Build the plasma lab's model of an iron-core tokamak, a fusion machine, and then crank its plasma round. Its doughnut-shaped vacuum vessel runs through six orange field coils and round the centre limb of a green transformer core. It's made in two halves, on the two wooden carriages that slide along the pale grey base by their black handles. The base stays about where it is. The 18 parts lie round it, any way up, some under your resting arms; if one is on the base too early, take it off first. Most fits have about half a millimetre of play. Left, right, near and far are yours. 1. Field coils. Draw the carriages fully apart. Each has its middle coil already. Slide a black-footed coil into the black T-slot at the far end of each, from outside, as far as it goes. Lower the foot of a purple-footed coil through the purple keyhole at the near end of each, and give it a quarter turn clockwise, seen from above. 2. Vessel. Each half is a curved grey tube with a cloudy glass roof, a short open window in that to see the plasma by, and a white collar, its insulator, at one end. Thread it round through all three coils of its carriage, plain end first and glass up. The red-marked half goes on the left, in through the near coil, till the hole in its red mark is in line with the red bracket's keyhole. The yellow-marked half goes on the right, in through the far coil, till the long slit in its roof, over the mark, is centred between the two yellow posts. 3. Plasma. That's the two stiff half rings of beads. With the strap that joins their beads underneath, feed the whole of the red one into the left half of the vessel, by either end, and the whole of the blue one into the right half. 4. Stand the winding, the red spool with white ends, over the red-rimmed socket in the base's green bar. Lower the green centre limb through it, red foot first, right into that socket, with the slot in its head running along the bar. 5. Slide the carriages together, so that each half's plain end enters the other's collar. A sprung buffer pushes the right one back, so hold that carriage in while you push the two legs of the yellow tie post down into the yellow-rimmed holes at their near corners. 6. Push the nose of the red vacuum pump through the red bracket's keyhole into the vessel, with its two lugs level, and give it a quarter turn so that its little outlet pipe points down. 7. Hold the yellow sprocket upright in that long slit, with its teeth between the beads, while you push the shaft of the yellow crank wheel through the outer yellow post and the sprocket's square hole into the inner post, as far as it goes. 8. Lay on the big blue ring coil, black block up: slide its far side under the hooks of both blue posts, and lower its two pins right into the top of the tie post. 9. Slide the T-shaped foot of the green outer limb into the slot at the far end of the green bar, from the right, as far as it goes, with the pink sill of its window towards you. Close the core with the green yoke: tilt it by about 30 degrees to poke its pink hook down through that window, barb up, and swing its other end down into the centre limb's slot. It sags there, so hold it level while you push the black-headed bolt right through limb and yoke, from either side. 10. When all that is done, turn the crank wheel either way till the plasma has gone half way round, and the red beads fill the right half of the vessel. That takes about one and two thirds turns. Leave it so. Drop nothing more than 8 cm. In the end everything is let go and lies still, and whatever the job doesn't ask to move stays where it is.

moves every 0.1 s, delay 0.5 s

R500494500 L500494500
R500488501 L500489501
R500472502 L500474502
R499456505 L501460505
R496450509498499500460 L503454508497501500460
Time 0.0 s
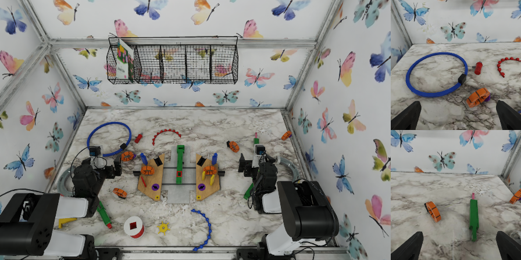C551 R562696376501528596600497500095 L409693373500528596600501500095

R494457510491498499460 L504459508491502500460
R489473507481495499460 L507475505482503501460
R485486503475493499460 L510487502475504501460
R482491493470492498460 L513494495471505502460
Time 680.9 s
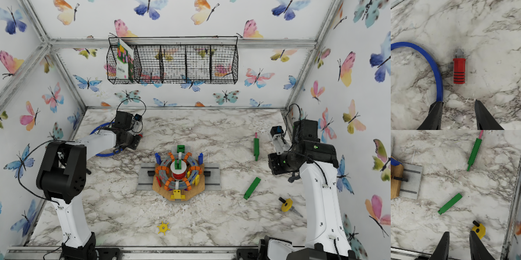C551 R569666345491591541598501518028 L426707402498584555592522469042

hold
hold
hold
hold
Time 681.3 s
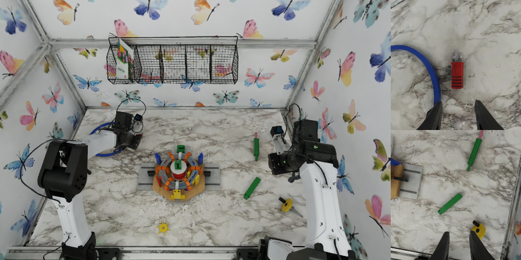C551 R569666345491591541598501518028 L427709404501584555592520467042

L498505502500499499489
L498508505500499498489
L497514509499499496494
L496517511499499495500
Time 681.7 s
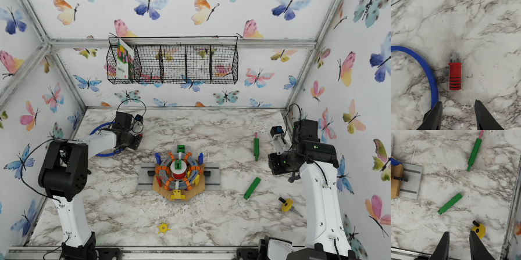C551 R569666345491591541598501518028 L428709404503584555592519466042

L498514513500499495500
L500504513502500495500
L503497515504500496500
L504494516504500497500
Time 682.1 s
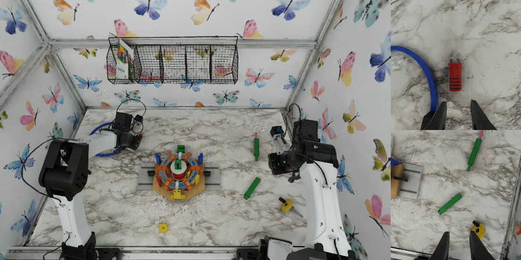C551 R569666345491591541598501518028 L427712404504584554592518466031

L503496516504500498500
L502499514503499498500
L502499511
L501499511
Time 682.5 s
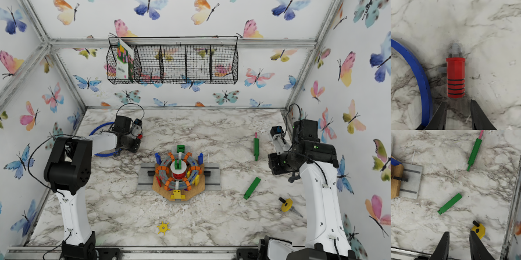C551 R569666345491591541598501518028 L426719405506586551593513466031

L501501511
L501501509
L501501506
L500501504
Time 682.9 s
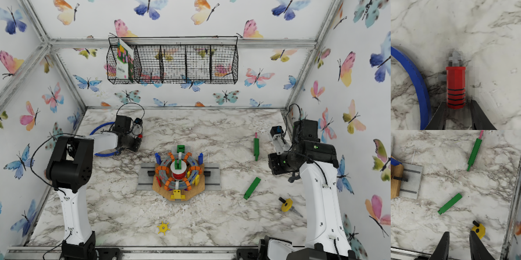C551 R569666345491591541598501518028 L427720407508585553593513465031

L500501503
L500501503
L500501503
L500501502
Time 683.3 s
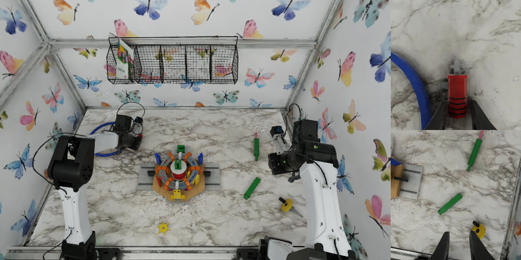C551 R569666345491591541598501518028 L427720409508584554593513466031

hold
hold
hold
L499501498499500500469
L499501498499500500469
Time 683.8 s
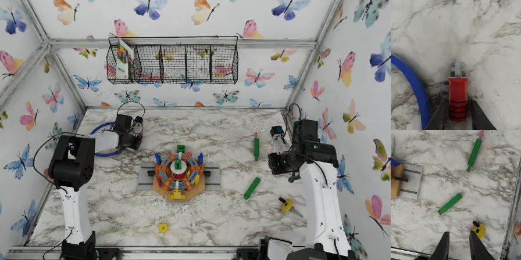C551 R569666345491591541598501518028 L427720410508583554593513466031

L499500499499500500480
L499500499499500500480
L499500499499500500480
hold
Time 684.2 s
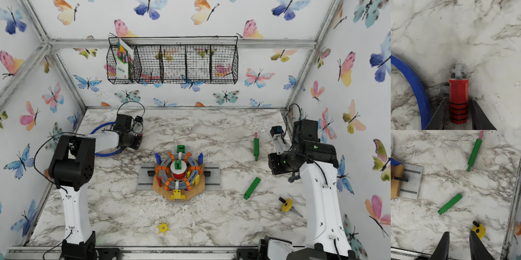C551 R569666345491591541598501518028 L427720410508584554593512467021

hold
hold
hold
R493503499498498499500 L500499499
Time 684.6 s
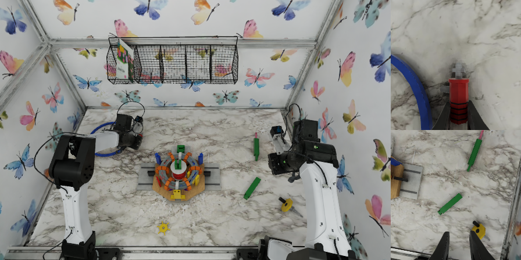C551 R569666345491591541598501518028 L427720410508584554593512467021

R485506497497497499500 L500497499
R474512493495494497500 L500492499
R466517489493492495500 L500488499
R469516488493494494500 L501485500
R471514485494495492500 L503477497501501501490
R473514482495495490500 L506470495502502501490
R471516478495494489500 L508462493504504501490
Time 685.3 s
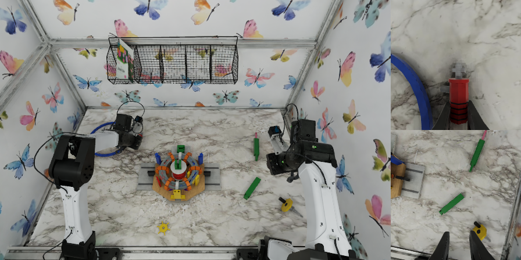C551 R565667345489591539597502523028 L427720410508584553593512467021

R484511483497498491500 L509463496505504501490
R487510482499498490500 L513455493507506501490
R486510479500496489500 L518453486507508502490
R480512474500493488500 L522450479507509503490
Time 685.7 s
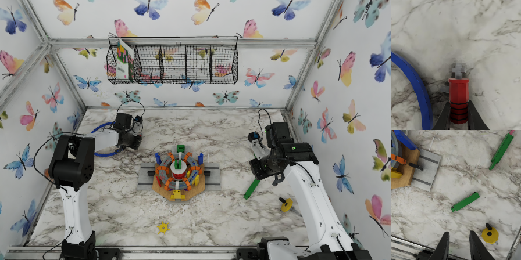C551 R552672341489595531593499537028 L427719408508586550593511466021

R481512474501492488500 L525451473507511504490
R486511475503494487500 L524454470507512504490
R489510475504494487500 L521458467507512504490
R497505483504498490500 L515469478506509504490
